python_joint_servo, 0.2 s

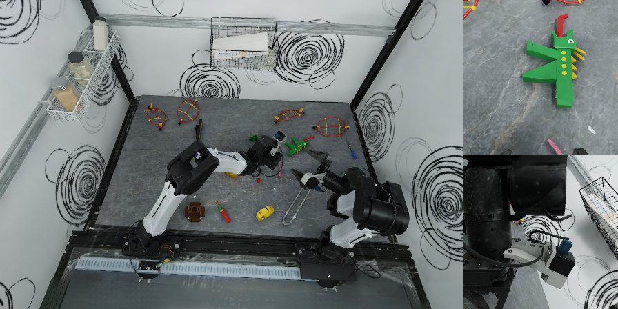R joints -15 87 8 82 -68 -56, 277 -210 182, 57 82 2, 43 -32 85, 90. L joints -51 131 82 17 -5 -4, 391 -152 68, 61 -59 -52, -69 -72 2, 40. Camera -197 24 930, 55 1 -84, 4 -100 1
right.servo_j([-0.255, 1.516, 0.141, 1.439, -1.195, -0.970])
right.gripper.move(0.090)
left.servo_j([-0.890, 2.278, 1.427, 0.288, -0.081, -0.071])
left.gripper.move(0.040)

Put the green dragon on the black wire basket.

right.servo_j([-0.243, 1.513, 0.174, 1.314, -1.277, -1.155])
right.gripper.move(0.050)
left.servo_j([-0.908, 2.331, 1.519, 0.209, -0.035, -0.041])
